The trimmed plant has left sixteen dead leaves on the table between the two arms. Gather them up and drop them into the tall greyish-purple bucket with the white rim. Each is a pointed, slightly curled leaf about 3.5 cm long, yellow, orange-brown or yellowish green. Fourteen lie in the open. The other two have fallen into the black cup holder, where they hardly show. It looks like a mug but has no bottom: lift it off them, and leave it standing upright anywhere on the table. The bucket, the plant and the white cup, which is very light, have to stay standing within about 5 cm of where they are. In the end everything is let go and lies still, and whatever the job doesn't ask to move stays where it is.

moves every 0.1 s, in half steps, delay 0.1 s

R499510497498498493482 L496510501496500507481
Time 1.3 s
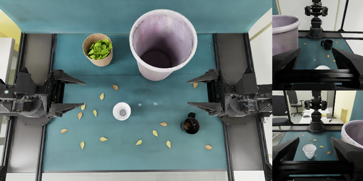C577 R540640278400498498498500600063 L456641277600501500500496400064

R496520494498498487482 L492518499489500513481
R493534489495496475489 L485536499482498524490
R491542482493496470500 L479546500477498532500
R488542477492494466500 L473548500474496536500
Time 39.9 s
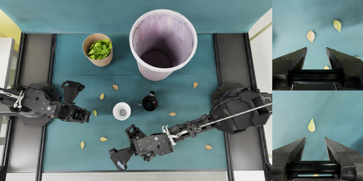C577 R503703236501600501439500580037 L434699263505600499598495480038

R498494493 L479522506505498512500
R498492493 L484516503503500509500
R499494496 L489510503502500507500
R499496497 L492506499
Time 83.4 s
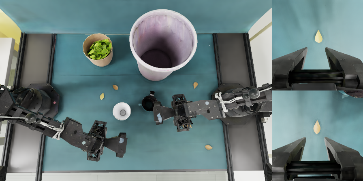C577 R545703266500600500490500600037 L460702238500600500485500401037

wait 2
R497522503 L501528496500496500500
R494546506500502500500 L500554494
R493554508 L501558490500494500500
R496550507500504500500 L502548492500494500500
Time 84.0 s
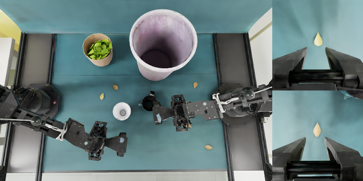C577 R545708266500600500490500600037 L460709237500600501487500401037

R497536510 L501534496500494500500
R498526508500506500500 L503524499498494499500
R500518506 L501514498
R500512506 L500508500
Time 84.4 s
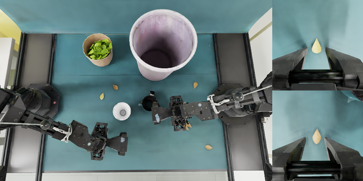C577 R544713266500600500492500600037 L460713237500600500490500400037

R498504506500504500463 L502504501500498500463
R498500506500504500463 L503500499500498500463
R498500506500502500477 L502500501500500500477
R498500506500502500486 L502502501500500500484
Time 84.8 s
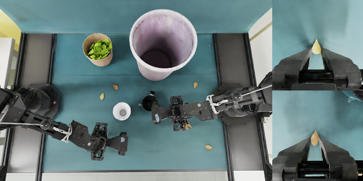C577 R544713266500600500492500600014 L460713237500600500491500400016

R498500506500502500486 L502500501500500500484
R498500508500502500487 L502500501500500500485
R498488506 L501490503
R498478506499502502490 L502478501
R495450503497502510490 L507448511496496492490
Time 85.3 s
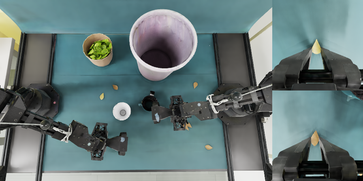C577 R545713267501600501493499600014 L460713237498600501491501400015

R493426502496500518490 L518418516493494483490
R494396506495502528490 L529390535488486473490
R497382510493502534490 L531382559486478470490
R501374515493506534490 L540378576487472468490
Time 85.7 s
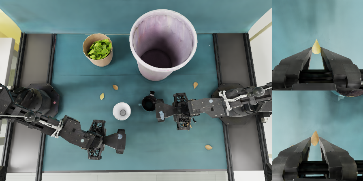C577 R544697267487599498494501600014 L462698241510599496496496400015

R504374520495506534490 L541384587489470469490
R506374527496510532490 L544392592490468472490
R504374533496512530490 L545396595490468472490
R499374542496516530490 L552396599493468470490
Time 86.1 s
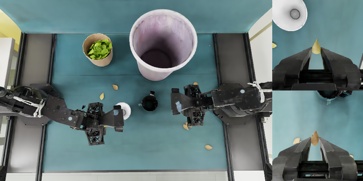C577 R546677271470595496499503600014 L468681256526596494514490401015

R497372549498520531490 L558392599495468469490
R497378560499524529490 L560394599497468470490
R496380570501528530490 L562396602499470470490
R495390580502532526490 L563398604499470470490
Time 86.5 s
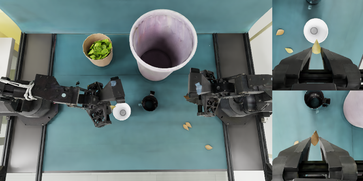C577 R547657281454589501512505599014 L477666273540592498530485406015

R492398588503536524490 L564400609501470471490
R486406596503536522490 L564400607502472473490
R479408603505538523490 L567406606502474475490
R477428585505530518490 L563418592502478480490
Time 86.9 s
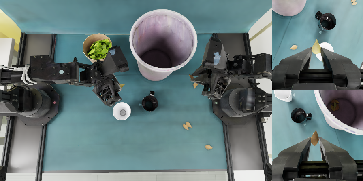C577 R546642297445582514533506594014 L487651290552585507543480412015

R475448565505520512490 L554430581503482484490
R473458550503514509490 L549436569502486486490
R478466537504510508490 L536450552504490489490
R478468535502510507490 L535448553504490489490
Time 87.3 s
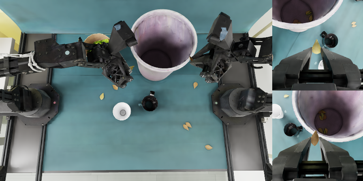C577 R544635306443580522543506590014 L495643302556582512550478416015

R474468536502508507490 L542444558504490489490
R472466541503510509490 L548436566504488487490
R477470532504508508490 L535448555504490489490
R477470532504506508490 L536448552504492489490
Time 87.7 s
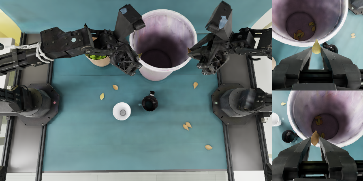C577 R541632312442578525547506588014 L501637310558580516553477419015

R475468532502506507490 L538444550504492489490
R475470532502506507490 L536446550503492490490
R480476523503504505490 L524458537502494492490
R484478518 L521460532503496490490
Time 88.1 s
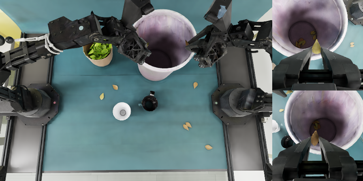C577 R538629316442577527550507586014 L507632316560578519556477420015

R482478517 L520460530503496490490
R485480520503502503490 L520458528503496490490
R486482518503504505490 L517462526502496492490
R487482515 L513464523502496492490
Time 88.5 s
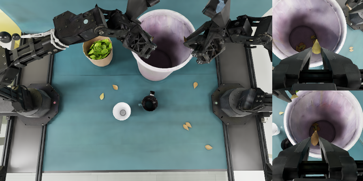C577 R537627318442576528551507586014 L511629319561577520556476421015

R485482514 L510466522502496492490
R484480516 L510466522502496492490
R484480516 L510466522502496492490
R486480517503502503490 L510468522502498492490
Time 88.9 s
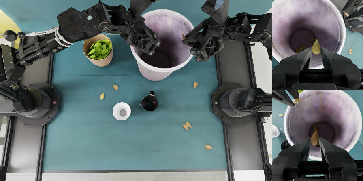C577 R535626319442576529552507585014 L513628321561577520557476421015

R487482513 L505470516502498492490
R491488510 L502472513502498492490
R491488508 L499472510502498494490
R493490508 L498476512502498494490
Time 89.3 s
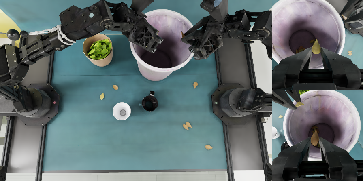C577 R535625320442576529552507585014 L514627322561577521557476422015

R494490506 L499476510504498495490
R494492504 L499476510504498495490
R495494503 L498480508502500494490
R497494501 L498486508
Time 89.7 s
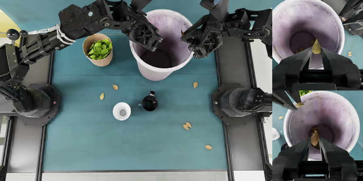C577 R534624321441575530552507585014 L514625322562576521557475422015

L497490503
L498492499
L499494497
L499492497
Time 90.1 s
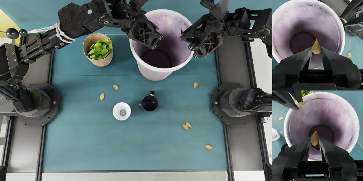C577 R534624321441575530552507585014 L514625323562575522557475422015

L499492497
L499494496
L499494497
L498496499
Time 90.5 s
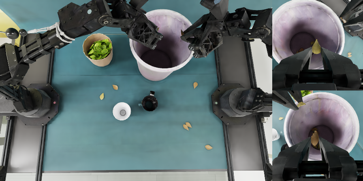C577 R534624321441575530552507585014 L514625323563575521557475422015

hold
hold
hold
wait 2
R500500500500500500525 L501500498500500500524
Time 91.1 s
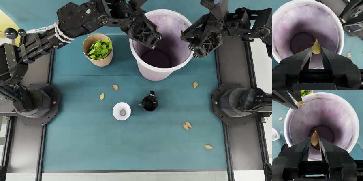C577 R534624321441575530552507585014 L513624323563575522557475422015

R500498500499500502525 L500498500500500500524
R510506495496504499519 L489504494497498501518
R522512490492508498500 L477514486496496505500
R538526479485514495500 L459534478491494510500
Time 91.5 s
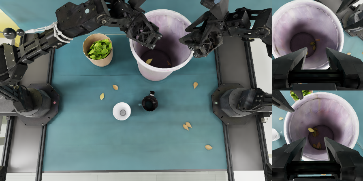C577 R535624321441575530553508584037 L512623323563575522557475422038

R552540470479518493500 L450552467487492515500
R557550468477520493500 L445558461484492516500
R557556468475522492500 L443564461484492516500
R554558469476522490500 L445570461486492517500
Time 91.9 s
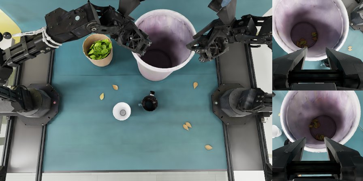C577 R543630316447580527564516575037 L502630317557580519562473427038

R552560470478522491500 L447572462486492517500
R551564472478522489500 L447574462486492518500
R549566472478522489500 L448576464486492518500
R547570473479522487500 L448576464488492519500
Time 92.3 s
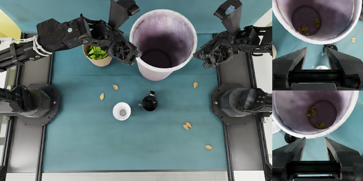C577 R552639312454586524574523563037 L493639311550585515568473432038

R546570475479522487500 L450578465488490519500
R543572476479524487500 L450580465488490519500
R541574478481524488500 L449582469489492520500
R540576481481526488500 L450582467489492522500
